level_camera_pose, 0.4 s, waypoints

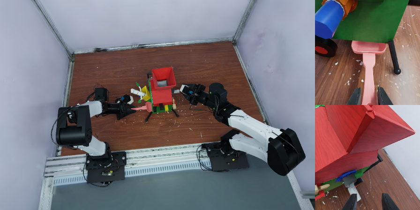R 114 752 480, -72 27 63, 43 -54 72, 29. L -151 876 430, 84 50 22, 25 0 -97, 19. Camera 936, -2 89 46, 100 2 0
R528688370428527563543446572029 L462719357584550522525500403019

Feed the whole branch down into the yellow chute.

R528688370427527563543446572029 L462719357584550523526501403017
